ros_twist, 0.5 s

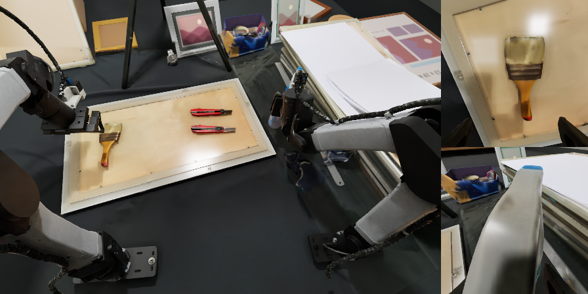R 462 -216 127, 92 -24 -32, -26 -97 0, 64. L 349 422 126, 19 0 -98, 0 -100 0, 93. Camera -2 71 635, 48 -8 -88, -7 -100 5

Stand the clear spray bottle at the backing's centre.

right_twist: {linear: {x: -0.002, y: 0.000, z: -0.001}, angular: {x: 0.00, y: 0.00, z: 0.00}}
right_gripper: {position: 0.003}
left_twist: {linear: {x: 0.000, y: 0.000, z: 0.000}, angular: {x: 0.00, y: 0.00, z: 0.00}}
left_gripper: {position: 0.093}
